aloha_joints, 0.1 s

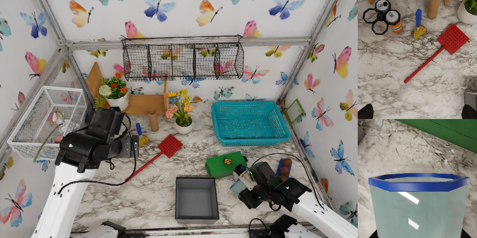R joints 34 47 31 -52 0 -4, 156 -207 74, 32 21 -92, 56 -83 1, 61. L joints -20 68 96 -84 -10 -16, 236 253 326, 58 0 -82, -1 -100 -1, 92. Camera -132 63 886, 65 -1 -76, -2 -100 -1
[-0.347, 1.194, 1.675, -1.467, -0.176, -0.283, 1.00, 0.586, 0.820, 0.546, -0.900, -0.005, -0.069, 0.67]

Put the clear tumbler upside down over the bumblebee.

[-0.347, 1.194, 1.675, -1.467, -0.176, -0.283, 1.00, 0.432, 0.857, 0.547, -0.921, -0.193, -0.465, 0.22]
